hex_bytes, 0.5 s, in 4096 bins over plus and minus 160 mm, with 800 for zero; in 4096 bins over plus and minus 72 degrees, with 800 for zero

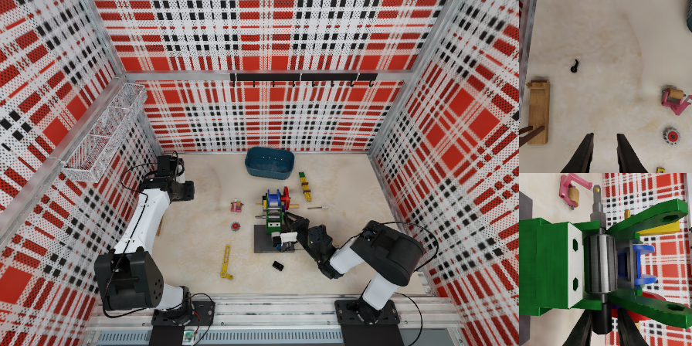R 105 785 430, -52 20 83, 0 -97 23, 22. L -280 701 487, -5 85 53, 100 1 9, 22. Camera 895, 0 77 64, 100 0 0

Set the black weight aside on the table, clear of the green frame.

95273150791979FA1D97B800800800800800800C10
